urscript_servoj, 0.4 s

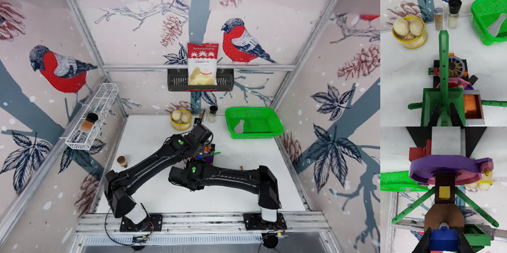R joints 74 111 96 -72 59 -95, 245 18 197, 83 -20 -52, 23 97 -1, 30. L joints -51 90 90 -51 -26 -28, 314 34 270, 69 -17 -70, -24 -97 -1, 10. Camera -127 74 901, 65 -1 -76, -1 -100 1
servoj([1.2917, 1.9439, 1.6838, -1.2530, 1.0248, -1.6515]) # right
rq_move(173) # right
servoj([-0.8961, 1.5673, 1.5772, -0.8964, -0.4530, -0.4915]) # left
rq_move(226) # left

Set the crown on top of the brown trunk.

servoj([1.2917, 1.9439, 1.6838, -1.2517, 1.0251, -1.6510]) # right
rq_move(255) # right
servoj([-0.9065, 1.5675, 1.5711, -0.8832, -0.4577, -0.4959]) # left
rq_move(255) # left
